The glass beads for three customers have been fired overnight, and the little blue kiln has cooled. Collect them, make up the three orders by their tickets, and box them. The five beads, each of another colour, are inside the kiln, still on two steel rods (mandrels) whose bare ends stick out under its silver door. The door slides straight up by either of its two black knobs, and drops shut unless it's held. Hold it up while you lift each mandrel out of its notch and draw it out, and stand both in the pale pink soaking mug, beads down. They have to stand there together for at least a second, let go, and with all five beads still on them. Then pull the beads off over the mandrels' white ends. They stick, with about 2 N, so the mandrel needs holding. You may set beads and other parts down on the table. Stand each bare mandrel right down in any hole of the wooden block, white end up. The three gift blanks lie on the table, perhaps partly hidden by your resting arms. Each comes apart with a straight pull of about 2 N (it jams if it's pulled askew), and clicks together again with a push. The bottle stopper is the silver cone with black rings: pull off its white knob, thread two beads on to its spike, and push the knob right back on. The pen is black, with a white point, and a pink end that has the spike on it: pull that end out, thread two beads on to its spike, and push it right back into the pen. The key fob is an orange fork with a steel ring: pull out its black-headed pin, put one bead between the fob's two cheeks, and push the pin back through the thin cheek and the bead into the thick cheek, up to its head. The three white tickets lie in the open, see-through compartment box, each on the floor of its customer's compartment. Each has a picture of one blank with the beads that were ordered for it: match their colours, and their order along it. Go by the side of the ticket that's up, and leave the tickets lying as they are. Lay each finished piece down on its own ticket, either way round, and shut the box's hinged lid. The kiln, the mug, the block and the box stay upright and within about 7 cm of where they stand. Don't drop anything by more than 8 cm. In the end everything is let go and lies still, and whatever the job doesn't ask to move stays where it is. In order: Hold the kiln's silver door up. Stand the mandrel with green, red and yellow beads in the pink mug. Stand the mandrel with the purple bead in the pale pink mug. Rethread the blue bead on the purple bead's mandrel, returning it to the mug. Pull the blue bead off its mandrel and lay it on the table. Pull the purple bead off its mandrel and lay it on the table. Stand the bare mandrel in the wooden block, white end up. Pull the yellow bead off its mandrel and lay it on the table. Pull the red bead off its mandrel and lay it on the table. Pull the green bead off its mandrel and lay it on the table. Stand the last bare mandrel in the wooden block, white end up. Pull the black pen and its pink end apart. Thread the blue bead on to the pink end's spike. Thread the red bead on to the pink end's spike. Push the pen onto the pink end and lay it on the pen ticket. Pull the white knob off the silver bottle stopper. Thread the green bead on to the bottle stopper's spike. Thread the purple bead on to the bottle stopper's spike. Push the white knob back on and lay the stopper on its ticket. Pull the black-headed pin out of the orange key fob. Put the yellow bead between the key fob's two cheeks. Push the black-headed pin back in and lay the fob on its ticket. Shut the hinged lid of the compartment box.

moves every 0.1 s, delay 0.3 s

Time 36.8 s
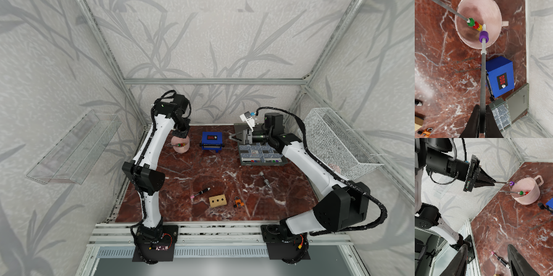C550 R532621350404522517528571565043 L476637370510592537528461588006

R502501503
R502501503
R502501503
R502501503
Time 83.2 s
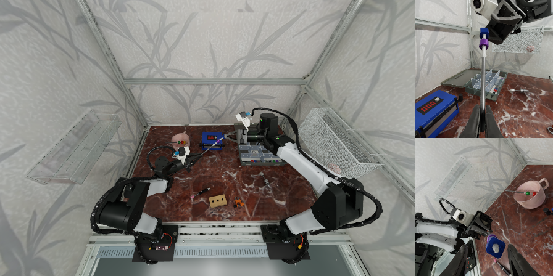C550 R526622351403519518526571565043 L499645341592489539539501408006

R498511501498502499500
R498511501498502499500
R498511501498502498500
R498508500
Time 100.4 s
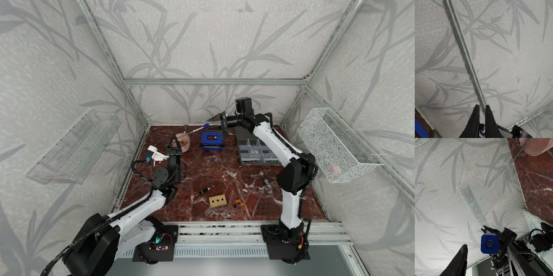C550 R505620367403524503521588456043 L467615348492465593528409468005

hold
R500499501
R499499502
R498498503
R498497504
R499495503501500501460
R500493501501500501460
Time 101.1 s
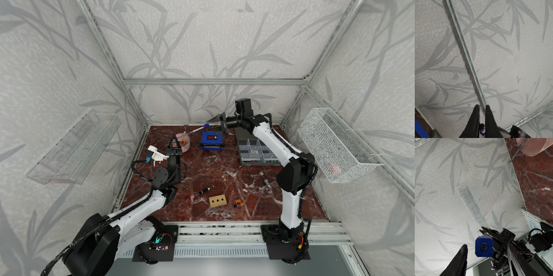C550 R505622367403525502521587455043 L467615348492465593528409468005

R500492499501500501477
R500493498501499501483 L499498499
R500493498501499501483 L499499499
R500493498501499501483
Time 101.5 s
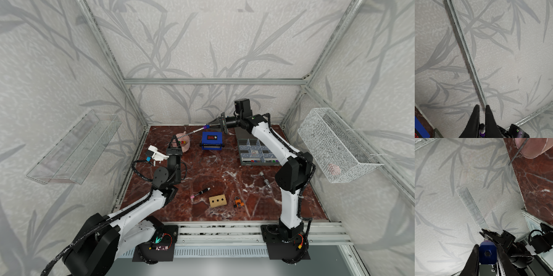C550 R505622368403525503521587455017 L467615348492465593528409468005

R500494498
R500495499
R507497503
R512499507
R514501508 L500502500
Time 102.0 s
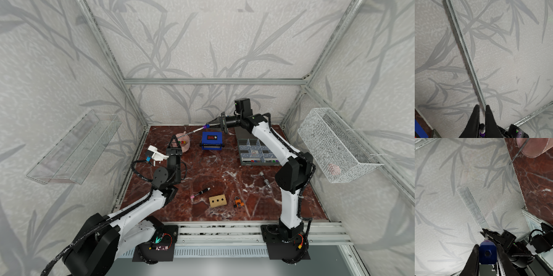C550 R505621368403524503521587456017 L467614348492464593527410467005

R513502508 L501503500
R513502507 L501503500
R510503505 L500502500
R508505503
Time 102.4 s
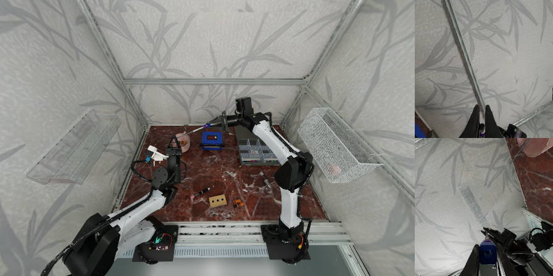C550 R507620370403524503520587455017 L467614348492464593527410467005

R508507503
R509508503
R510507503
R508505502
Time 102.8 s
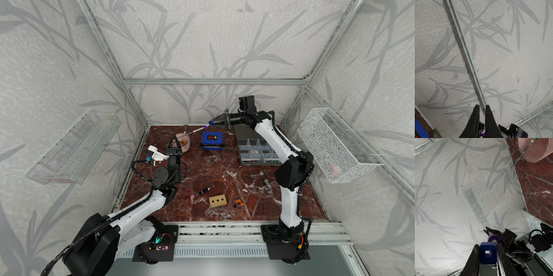C550 R510619372403523503520588457017 L467615348492465593528409468005

R505505501
R502505499
R501506498
R501506498
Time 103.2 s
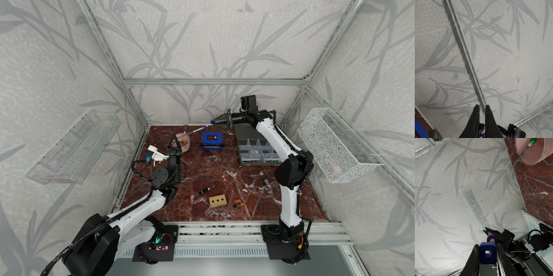C550 R512619373403524504520588457017 L467615348492464593528410468005

R501505498
R501505499
R501505500
R501504500
